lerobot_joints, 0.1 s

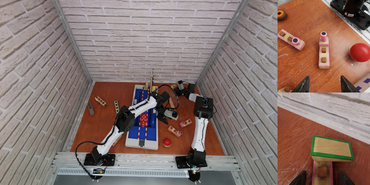R joints -14 144 101 6 -34 -23, 632 -322 24, 75 44 -50, 51 -86 0, 51. L joints -51 140 130 -66 42 70, 244 -171 115, -42 -57 -71, -81 59 0, 51. Camera -118 50 890, 63 1 -78, 2 -100 1
{"right_j1.pos": -14.3, "right_j2.pos": 144.1, "right_j3.pos": 101.4, "right_j4.pos": 6.2, "right_j5.pos": -33.9, "right_j6.pos": -23.4, "right_grip.pos": 56, "left_j1.pos": -50.7, "left_j2.pos": 139.9, "left_j3.pos": 130.0, "left_j4.pos": -65.7, "left_j5.pos": 42.4, "left_j6.pos": 70.5, "left_grip.pos": 55}

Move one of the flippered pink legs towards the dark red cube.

{"right_j1.pos": -13.6, "right_j2.pos": 146.1, "right_j3.pos": 103.1, "right_j4.pos": 6.9, "right_j5.pos": -32.9, "right_j6.pos": -22.4, "right_grip.pos": 56, "left_j1.pos": -50.7, "left_j2.pos": 139.9, "left_j3.pos": 130.0, "left_j4.pos": -65.7, "left_j5.pos": 42.4, "left_j6.pos": 70.5, "left_grip.pos": 56}
